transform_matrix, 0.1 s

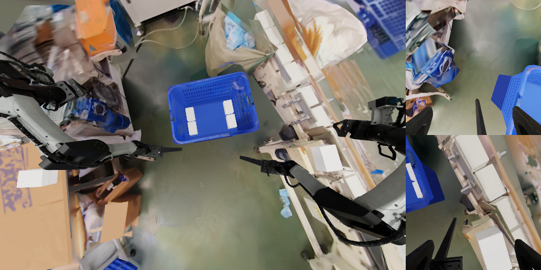R 230 -552 1133, 41 -13 -90, -1 -99 14, 94. L 239 664 1163, 41 29 -86, 57 -82 -1, 94. Camera 67 8 1631, 11 8 -99, 13 -99 -6
right matrix: 0.912 -0.008 0.411 0.230 0.050 -0.990 -0.130 -0.552 0.408 0.139 -0.902 1.133; gripper: 0.094
left matrix: 0.710 0.572 0.411 0.239 0.491 -0.820 0.293 0.664 0.505 -0.006 -0.863 1.163; gripper: 0.094

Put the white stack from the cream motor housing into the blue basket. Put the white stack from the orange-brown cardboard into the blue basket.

right matrix: 0.905 0.072 0.419 0.202 0.180 -0.958 -0.224 -0.583 0.385 0.278 -0.880 1.121
left matrix: 0.571 0.713 0.407 0.206 0.566 -0.701 0.434 0.738 0.595 -0.017 -0.803 1.178
